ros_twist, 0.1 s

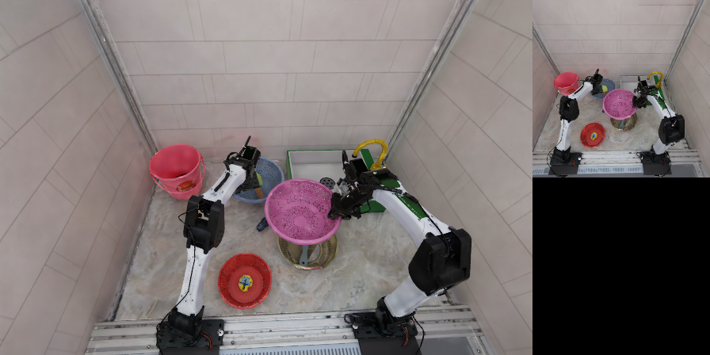R 312 -174 173, 8 38 -92, 15 91 39, 12. L 518 137 91, 39 4 -92, -25 96 -7, 54. Camera -126 82 909, 65 -3 -76, -4 -100 1

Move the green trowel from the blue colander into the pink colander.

right_twist: {linear: {x: 0.006, y: -0.004, z: -0.001}, angular: {x: 0.00, y: -0.04, z: -0.01}}
right_gripper: {position: 0.000}
left_twist: {linear: {x: 0.000, y: 0.000, z: 0.000}, angular: {x: 0.00, y: 0.00, z: 0.00}}
left_gripper: {position: 0.054}
